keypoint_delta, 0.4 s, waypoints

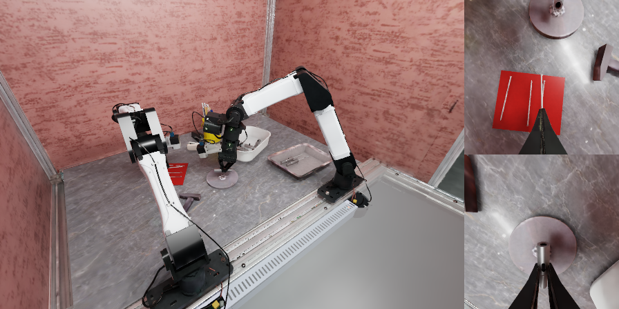R -31 509 675, -19 98 0, 1 0 100, 15. L -258 498 680, 48 88 6, 15 -2 -99, 1. Camera 561, 0 55 84, 100 0 0

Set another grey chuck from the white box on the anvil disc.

R501499500498500518498499487 L500500500500500505501499496
